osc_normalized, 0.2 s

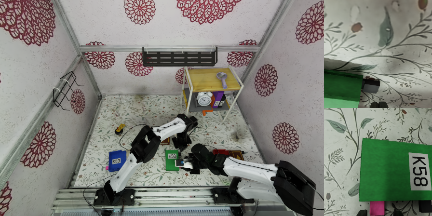R 147 -59 52, 18 61 -77, 98 -1 22, 30. L 241 -60 43, -24 -6 -97, 24 -97 0, 0. Camera -122 64 880, 64 -1 -77, -2 -100 0

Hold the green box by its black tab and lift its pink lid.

[0.015, 0.023, -0.035, 0.051, 0.029, 0.014, 0.35, -0.007, -0.001, -0.033, -0.014, 0.023, -0.015, 1.00]
